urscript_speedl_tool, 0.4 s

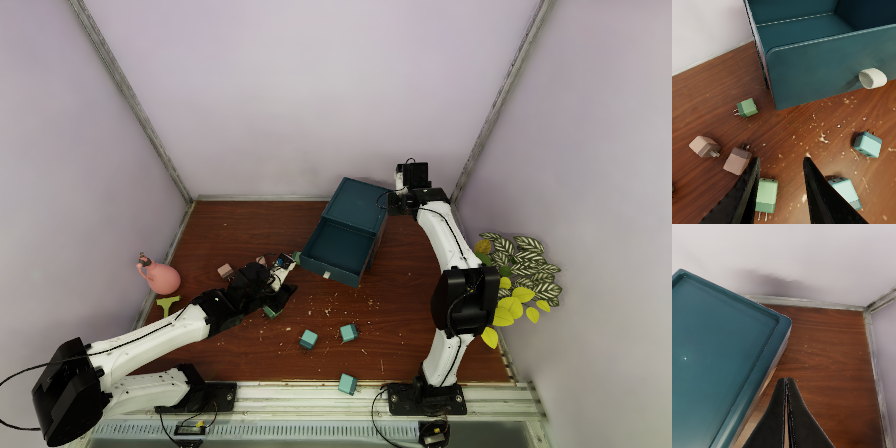R 205 656 619, -4 75 66, 100 -1 8, 0. L -132 743 381, 47 63 62, 79 2 -61, 45. Camera 898, 1 77 63, 100 -1 0

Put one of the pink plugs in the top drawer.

speedl(in_tool([-0.034, 0.006, 0.007, -0.01, -0.12, 0.01]), a=5) # right
rq_move(255) # right
speedl(in_tool([-0.100, -0.224, 0.017, -0.32, -0.61, 0.38]), a=5) # left
rq_move(103) # left
